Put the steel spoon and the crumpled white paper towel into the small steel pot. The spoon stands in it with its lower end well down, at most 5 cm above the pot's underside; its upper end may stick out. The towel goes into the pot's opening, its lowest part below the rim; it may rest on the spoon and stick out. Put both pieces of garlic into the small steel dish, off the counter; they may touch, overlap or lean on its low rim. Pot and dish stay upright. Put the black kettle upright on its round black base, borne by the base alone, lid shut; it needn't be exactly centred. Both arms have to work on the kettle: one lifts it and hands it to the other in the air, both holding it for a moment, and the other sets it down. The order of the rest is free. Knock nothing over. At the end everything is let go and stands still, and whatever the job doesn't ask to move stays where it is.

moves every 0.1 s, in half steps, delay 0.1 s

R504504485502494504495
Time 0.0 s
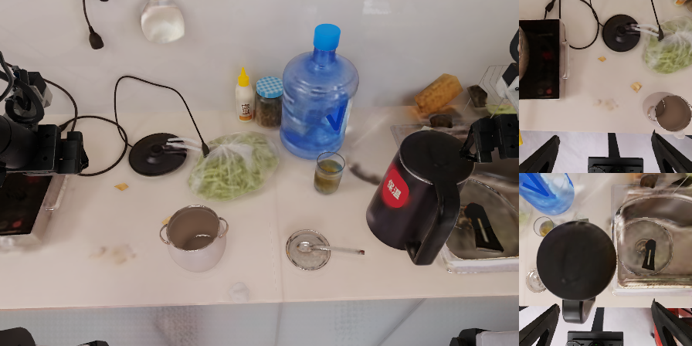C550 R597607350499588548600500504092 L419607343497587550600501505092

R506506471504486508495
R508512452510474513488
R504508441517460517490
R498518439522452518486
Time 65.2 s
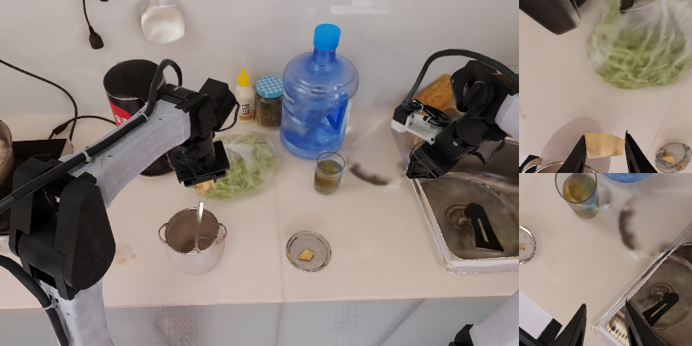C550 R580640369478594526572498570037 L473650367494597523595498530037

L592468501510526498500
L591470497508524496500
L590474494507524495500
L590476491508524494500
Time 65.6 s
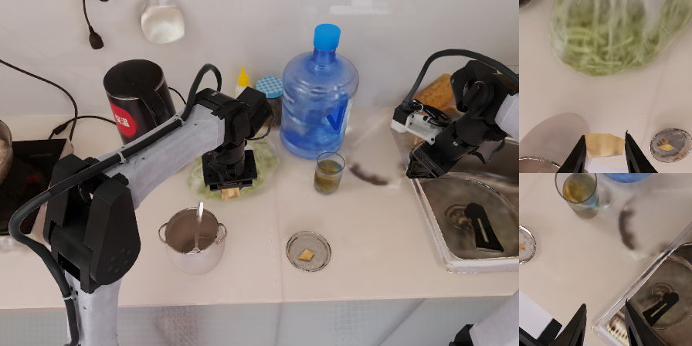C550 R580640369478594526572498570037 L487652364495598521599502515037

L590478488506526492500
L592478485505526491500
L594480484503526490500
L596482480503526490500
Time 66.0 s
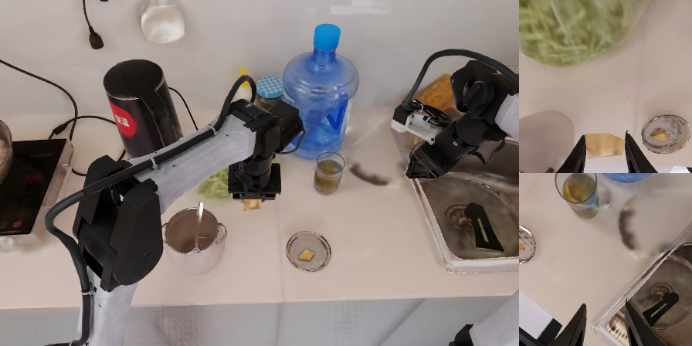C550 R580640369478594526572498570037 L499656359495598519600505501037

L597484479502526488500
L599484477500526487500
L600486476499526486500
L598490475497528485500
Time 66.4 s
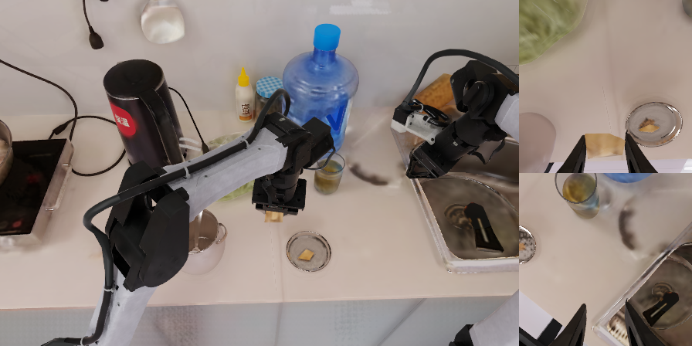C550 R580640369478594526572498570037 L512661353496599516599507485037

L597496473497528485500
L590496475497528485500
L572486484497520485500
L560486490497520485500
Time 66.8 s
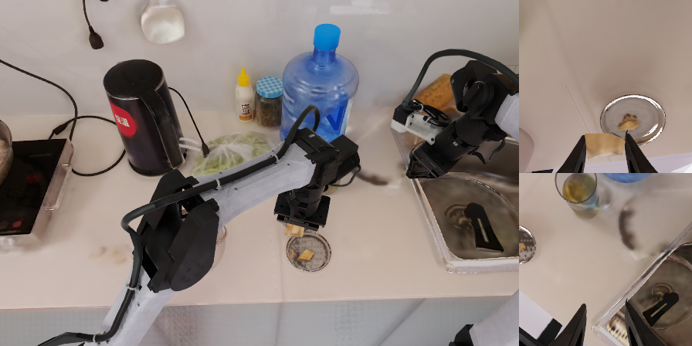C550 R580640369478594526572498570037 L522666349497599512596506472037

L555488496498518483500
L552490496500518484500
L551488495500516484500
L548484498502512481500
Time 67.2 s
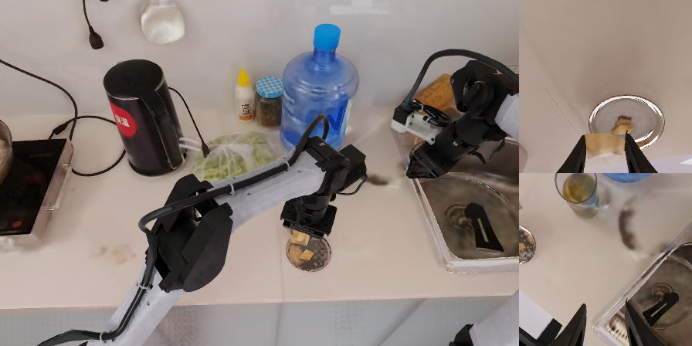C550 R580640369478594526572498570037 L524671347496600508593507464037

L546478504504508480500
L536480504504504483500
L531486500501502486500
L527492499502502488500
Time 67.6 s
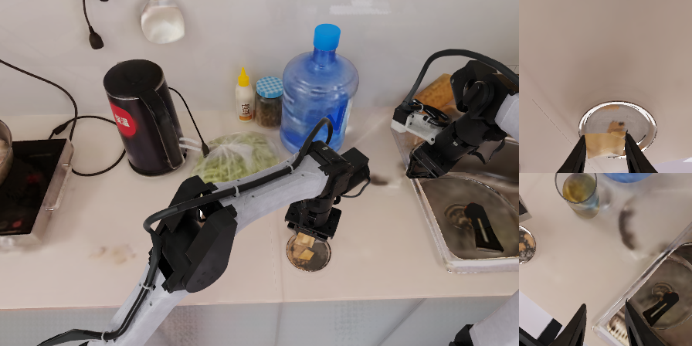C550 R580640369478594526572498570037 L527673347499600509592504461037

L525494497502502488500
L524492496502502488500
L522486495500502490500
L525478497502502488500
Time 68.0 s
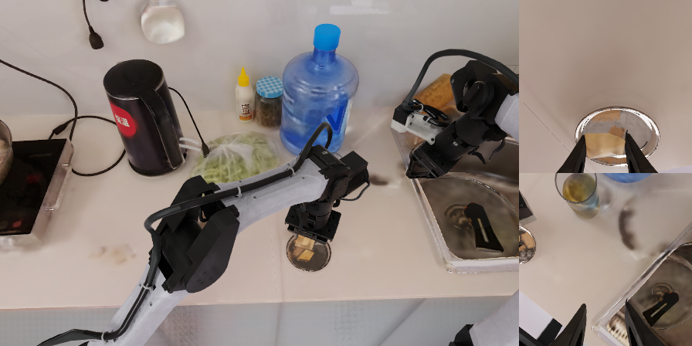C550 R580640369478594526572498570037 L527675347499600509592504461037

L525476497500502487500
L525476497500502487500
L525476497502502488500
L524476499502500488500
L522476502503500490500
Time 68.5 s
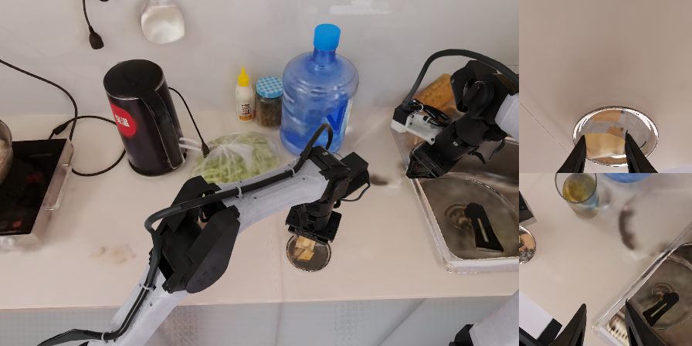C550 R580640369478594526572498570037 L528675346500600508592503460037

L516476505502500491500
L512476507504498493500
L508482506504498495500
L500490503
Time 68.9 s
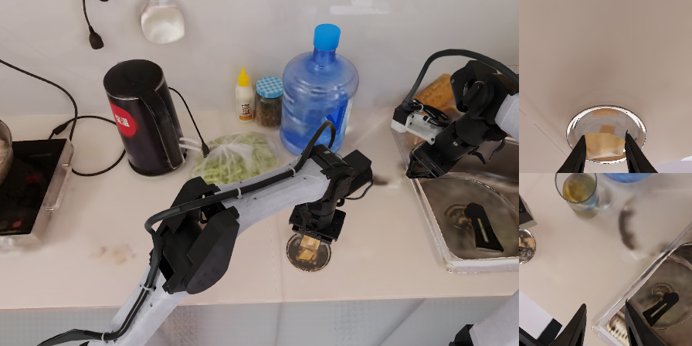C550 R580640369478594526572498570037 L530674346503600509592500460037

L500490503
L500490503
L500490503
L500490503
L500490503
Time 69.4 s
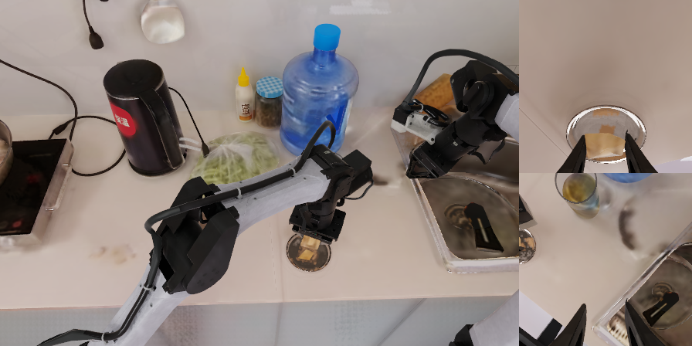C550 R580640369478594526572498570037 L530674346503600509592500461037

L502490501
L502490501
L502492501
L502494501
hold
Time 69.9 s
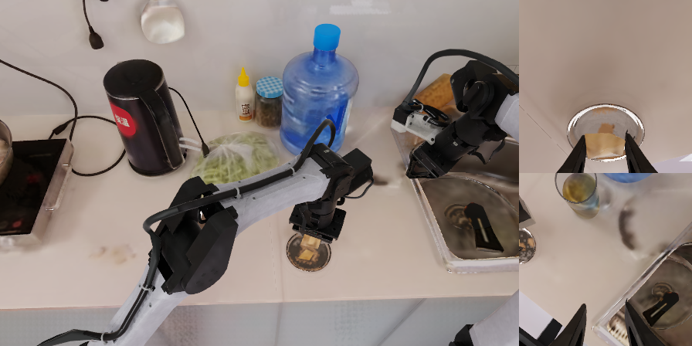C550 R580640369478594526572498570037 L530673346504599509592500461037

hold
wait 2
L495514496
L494526492
L489538488
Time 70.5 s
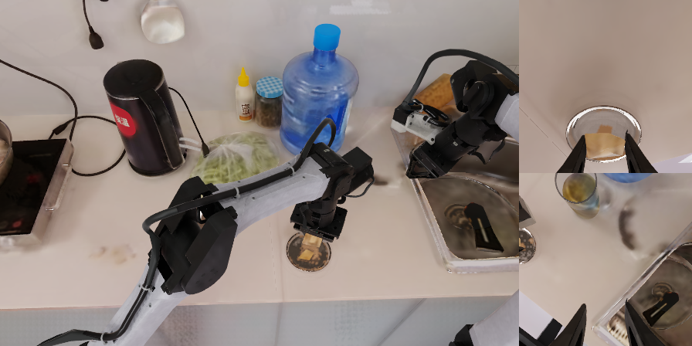C550 R580640369478594526572498570037 L532672347506599511592498461037

L481548485494500508500
L483544483494500508500
L484534485494500508500
L483528486494500508500
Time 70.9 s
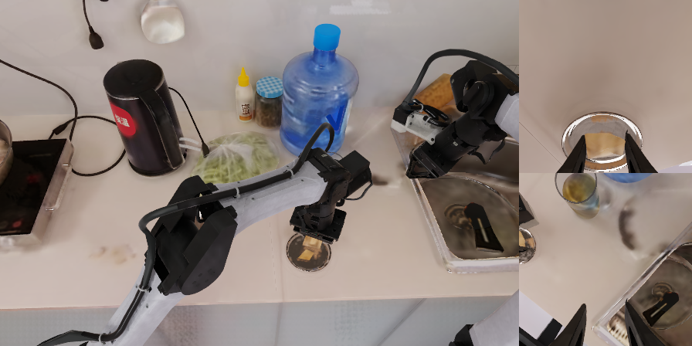C550 R580640369478594526572498570037 L532675347508599512592498461037

L485526487494502508500
L485526487494502508514
L485524487496502507510
L486522489496500507505
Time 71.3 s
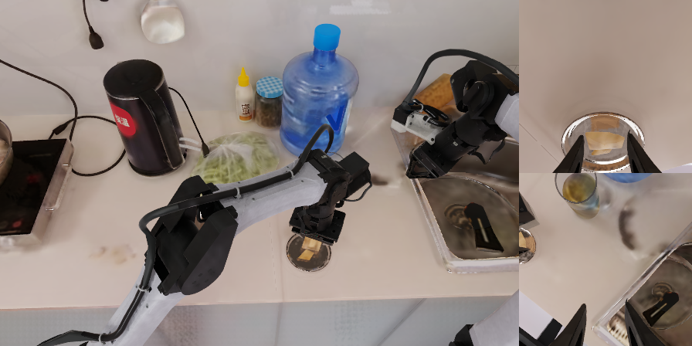C550 R580640369478594526572498570037 L531676347507599511592498461045

L492514494
L500506497
L500506497
L504488501501500498500
L509468508504500495500
L509436508504500495514
